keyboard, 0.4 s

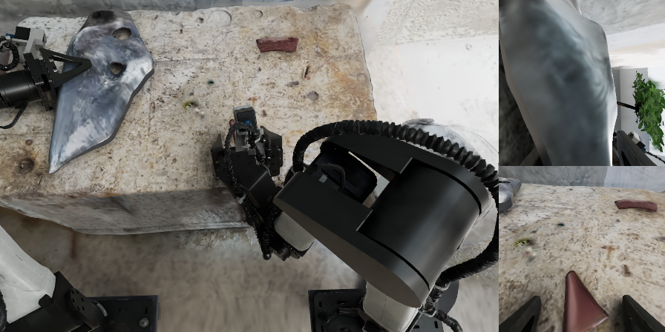R -8 605 278, -19 42 89, 98 1 20, 78. L -308 575 394, 83 29 47, 33 -95 0, 59. Camera 617, 1 94 34, 100 -1 0

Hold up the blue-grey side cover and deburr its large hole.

R> w1 x1 L> x1
